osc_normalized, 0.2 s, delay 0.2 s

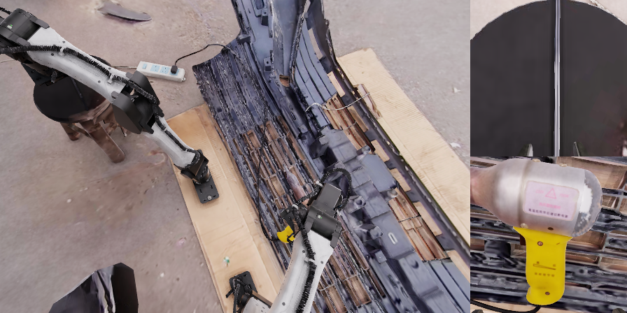R 216 -76 137, 15 3 -99, 17 -99 0, 84. L -264 558 322, -11 49 -86, 98 21 0, 27. Camera 7 -81 888, 15 35 -92, 92 -38 0

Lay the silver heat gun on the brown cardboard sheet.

[-0.004, -0.011, -0.002, -0.015, 0.001, -0.001, -0.78, -0.001, 0.000, -0.002, 0.000, 0.000, 0.000, 0.40]
